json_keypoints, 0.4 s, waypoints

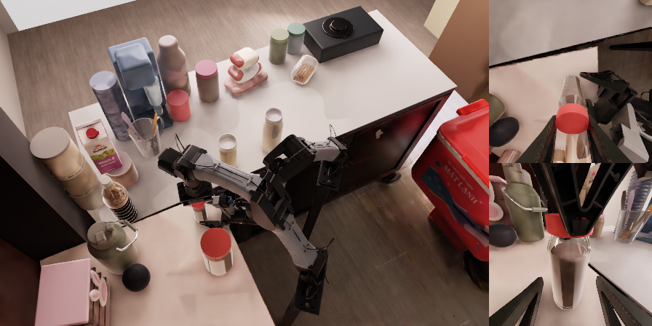R 390 109 40, 99 17 -3, 17 -99 4, 75. L 404 115 122, 0 1 -100, -87 -49 -1, 42. Camera 125 590 1209, 14 -51 -85, -96 -26 0
{"right": {"points": [271.9, 88.8, 43.2, 382.2, 155.8, 37.9, 398.1, 61.8, 41.4]}, "left": {"points": [403.3, 113.6, 241.6, 377.1, 100.0, 121.3, 430.7, 130.2, 121.9]}}

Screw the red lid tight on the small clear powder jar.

{"right": {"points": [256.2, 84.9, 49.6, 366.4, 152.2, 43.9, 382.4, 57.5, 44.6]}, "left": {"points": [406.1, 113.7, 238.3, 371.0, 95.8, 118.7, 437.0, 133.6, 117.9]}}
